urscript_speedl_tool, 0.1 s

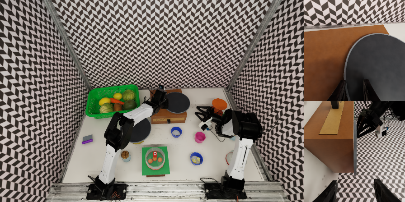R 289 788 553, -87 0 50, 0 -100 0, 58. L 70 774 628, 34 63 70, 94 -20 -27, 27. Camera 892, -1 77 63, 100 2 0

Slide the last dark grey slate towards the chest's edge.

speedl(in_tool([0.000, 0.000, 0.000, 0.00, 0.00, 0.00]), a=5) # right
rq_move(97) # right
speedl(in_tool([0.023, 0.002, -0.015, -0.03, 0.04, -0.02]), a=5) # left
rq_move(183) # left
